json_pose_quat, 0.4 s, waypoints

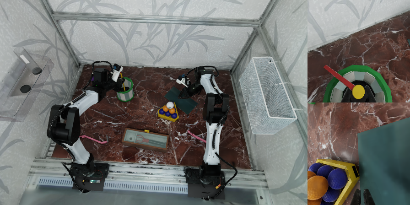R 458 -179 56, -8 63 -77, 61 -58 -54, 3. L 490 183 165, 74 -42 -51, -50 -87 0, 17. Camera -139 -43 972, 51 3 -86, 6 -100 0
{"right": {"position": [0.458, -0.179, 0.056], "rotation": [0.330, -0.886, -0.319, -0.074], "gripper": 0.003}, "left": {"position": [0.490, 0.183, 0.165], "rotation": [0.126, 0.841, -0.224, 0.476], "gripper": 0.017}}

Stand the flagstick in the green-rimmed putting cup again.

{"right": {"position": [0.463, -0.157, 0.041], "rotation": [0.392, -0.858, -0.326, -0.066]}, "left": {"position": [0.490, 0.183, 0.156], "rotation": [0.125, 0.838, -0.220, 0.484], "gripper": 0.000}}
